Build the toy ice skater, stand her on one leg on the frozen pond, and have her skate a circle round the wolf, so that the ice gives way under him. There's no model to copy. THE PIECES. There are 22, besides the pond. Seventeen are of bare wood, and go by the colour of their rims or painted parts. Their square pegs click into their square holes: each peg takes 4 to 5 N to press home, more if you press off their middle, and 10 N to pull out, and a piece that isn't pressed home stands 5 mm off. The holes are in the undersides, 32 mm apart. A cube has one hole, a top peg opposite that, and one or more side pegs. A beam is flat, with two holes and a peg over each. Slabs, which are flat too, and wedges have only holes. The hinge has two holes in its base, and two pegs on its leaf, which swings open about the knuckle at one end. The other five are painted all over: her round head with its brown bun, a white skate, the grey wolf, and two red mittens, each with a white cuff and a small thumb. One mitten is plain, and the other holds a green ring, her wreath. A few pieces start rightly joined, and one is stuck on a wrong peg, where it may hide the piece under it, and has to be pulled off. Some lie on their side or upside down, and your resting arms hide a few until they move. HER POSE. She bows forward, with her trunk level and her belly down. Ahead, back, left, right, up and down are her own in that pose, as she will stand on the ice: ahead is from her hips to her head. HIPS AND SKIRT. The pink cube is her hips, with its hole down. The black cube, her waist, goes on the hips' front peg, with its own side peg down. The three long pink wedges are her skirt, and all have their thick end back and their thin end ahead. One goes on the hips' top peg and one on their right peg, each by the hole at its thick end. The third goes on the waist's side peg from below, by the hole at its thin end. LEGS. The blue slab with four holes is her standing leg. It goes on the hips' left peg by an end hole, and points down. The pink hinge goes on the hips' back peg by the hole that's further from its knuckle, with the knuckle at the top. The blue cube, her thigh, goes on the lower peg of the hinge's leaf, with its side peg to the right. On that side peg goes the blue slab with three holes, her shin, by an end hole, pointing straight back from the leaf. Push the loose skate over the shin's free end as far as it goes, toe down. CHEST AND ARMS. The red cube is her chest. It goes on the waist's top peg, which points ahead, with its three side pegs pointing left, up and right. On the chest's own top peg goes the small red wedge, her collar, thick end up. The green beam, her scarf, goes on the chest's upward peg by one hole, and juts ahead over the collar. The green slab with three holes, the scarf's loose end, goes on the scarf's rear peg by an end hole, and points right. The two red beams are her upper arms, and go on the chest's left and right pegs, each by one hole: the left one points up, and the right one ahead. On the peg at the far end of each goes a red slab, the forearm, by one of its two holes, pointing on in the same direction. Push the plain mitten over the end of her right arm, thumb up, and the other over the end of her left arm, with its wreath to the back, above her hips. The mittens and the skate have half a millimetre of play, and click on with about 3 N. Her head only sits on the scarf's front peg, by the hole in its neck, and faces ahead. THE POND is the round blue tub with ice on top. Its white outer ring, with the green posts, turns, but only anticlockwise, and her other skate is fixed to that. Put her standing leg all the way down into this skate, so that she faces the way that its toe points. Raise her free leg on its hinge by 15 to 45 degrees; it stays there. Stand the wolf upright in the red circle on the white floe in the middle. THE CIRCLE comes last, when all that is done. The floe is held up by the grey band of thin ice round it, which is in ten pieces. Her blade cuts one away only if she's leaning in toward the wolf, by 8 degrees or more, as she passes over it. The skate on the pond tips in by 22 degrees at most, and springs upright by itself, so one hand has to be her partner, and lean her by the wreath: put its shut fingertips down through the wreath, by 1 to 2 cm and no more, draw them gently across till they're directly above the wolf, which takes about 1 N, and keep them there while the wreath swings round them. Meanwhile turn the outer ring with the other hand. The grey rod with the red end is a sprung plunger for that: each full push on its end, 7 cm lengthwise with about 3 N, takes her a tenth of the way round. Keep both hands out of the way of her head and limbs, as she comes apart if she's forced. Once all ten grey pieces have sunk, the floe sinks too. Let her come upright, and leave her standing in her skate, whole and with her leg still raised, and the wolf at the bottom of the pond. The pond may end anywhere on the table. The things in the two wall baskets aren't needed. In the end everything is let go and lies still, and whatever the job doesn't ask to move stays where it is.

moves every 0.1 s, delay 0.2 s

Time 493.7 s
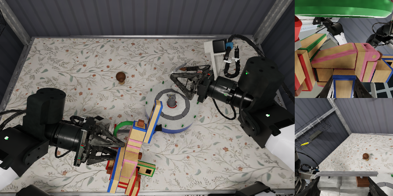C560 R523600327414511549546556569068 L491615279596520480528427563031

R484425456503480527490
R490438465505485521490
R492449464506488517490
R493461465505490514490
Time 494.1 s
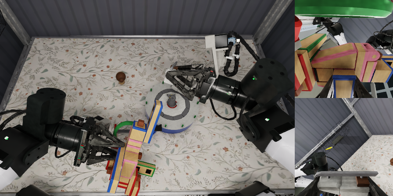C560 R517588318406494534522567571068 L491615279596520480528427563031

R493468465505491512490
R495473469505492511490
R498475477505495510490
R499479482506497509490
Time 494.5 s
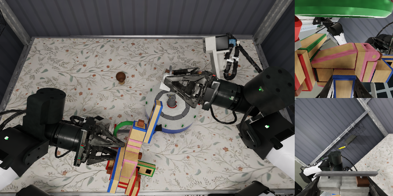C560 R514583309404487525510569572068 L491615279596520480528427563031

R499481484507499507490
R500483485507500507490
R500483487508501507490
R501484489508502507490
